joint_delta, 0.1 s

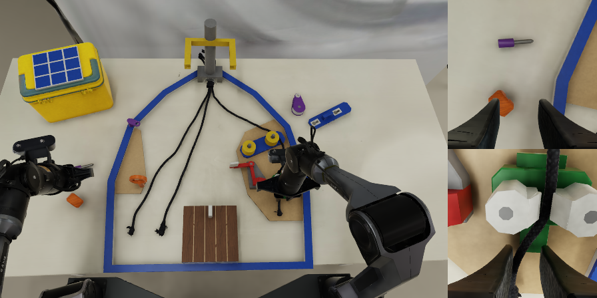R joints 17 106 -53 5 50 14, 251 -194 30, -12 0 -99, 1 -100 0, 21. L joints 13 73 -45 0 48 1, 261 352 151, 35 7 -93, 21 -98 0, 30. Camera 9 14 857, 42 -5 -90, -2 -100 5

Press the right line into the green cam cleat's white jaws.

R500500500500500500502 L500500500500500500501
